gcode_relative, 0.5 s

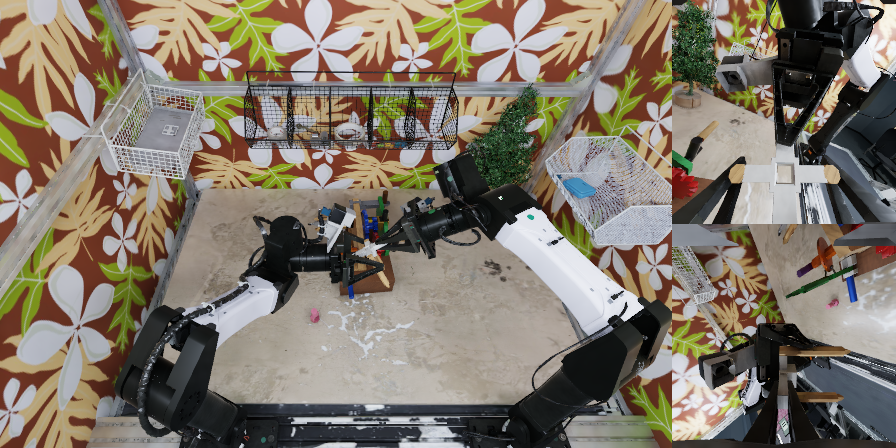R 290 -12 320, 2 84 -54, -36 -50 -79, 9. L 278 3 290, 2 -100 0, -90 -2 44, 75. Camera -125 85 874, 64 -1 -77, -1 -100 0

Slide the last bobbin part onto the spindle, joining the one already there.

T1 G91 G1 X-3.0 Y-15.6 Z7.1 A-0.1 B0.5 C0.3 S23.7
T2 G91 G1 X0.0 Y0.0 Z0.0 A0.0 B0.0 C0.0 S33.4
